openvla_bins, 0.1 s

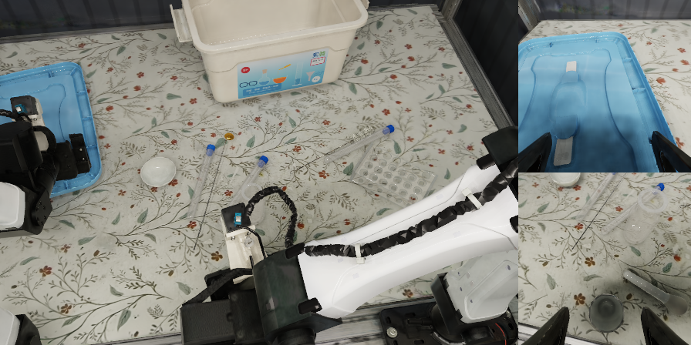R -21 143 653, -22 -12 97, 94 -28 18, 63. L -383 -52 826, -24 -45 86, 97 -16 18, 91. Camera 711, 0 -55 -84

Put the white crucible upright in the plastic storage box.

126 134 135 128 125 128 173 128 128 128 128 128 128 255
